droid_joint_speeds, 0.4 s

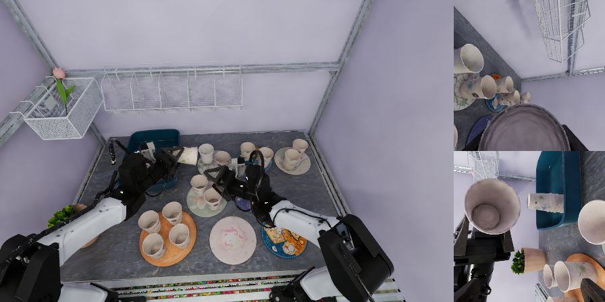R joints 29 85 42 30 -29 74, 339 -21 204, 50 84 -20, 2 -25 -97, 92. L joints -22 86 51 25 16 -75, 421 88 252, 78 -60 -16, -1 -27 96, 58. Camera -63 -49 818, 65 -4 -76, -6 -100 0

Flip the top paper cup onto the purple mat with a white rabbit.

[0.03, -0.08, -0.06, 0.11, 0.09, 0.29, 0.01, -0.42, 0.11, -0.17, 0.33, -0.31, -0.24, 0.49]
